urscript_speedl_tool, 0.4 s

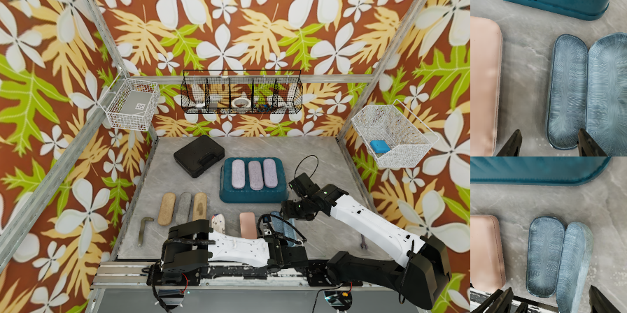R 211 748 310, -26 95 16, 97 25 6, 70. L 136 794 235, 14 78 61, 97 -23 7, 50. Camera 864, -1 77 64, 100 1 0

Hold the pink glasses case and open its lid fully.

speedl(in_tool([-0.007, -0.142, 0.042, -0.22, -0.01, -0.06]), a=5) # right
rq_move(11) # right
speedl(in_tool([-0.011, -0.109, -0.026, 0.15, 0.20, 0.27]), a=5) # left
rq_move(5) # left
